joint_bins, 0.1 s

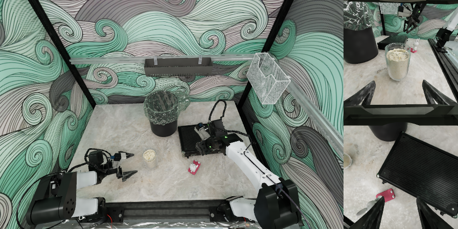R joints 14 75 55 -41 -10 -15, 300 -193 133, 42 29 -86, 55 -83 -2, 65. L joints 8 79 12 19 75 45, 224 174 91, 32 -93 -19, -94 -33 2, 95. Camera -114 -41 868, 65 1 -76, -1 -100 -2

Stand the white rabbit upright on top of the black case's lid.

131 119 124 122 125 124 193 128 128 128 128 128 128 255
